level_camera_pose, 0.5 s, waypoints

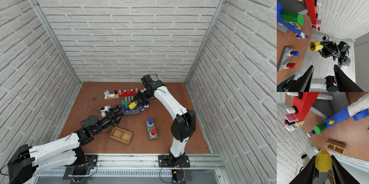R -25 663 455, -62 78 2, 71 58 -40, 36. L -112 640 373, 74 6 67, -10 -98 20, 48. Camera 889, 0 77 64, 100 0 0
R494666364438578502571558460036 L472660343574506567490402520048

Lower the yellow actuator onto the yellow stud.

R498671379488589544599512502000 L471662343574508567491403521050
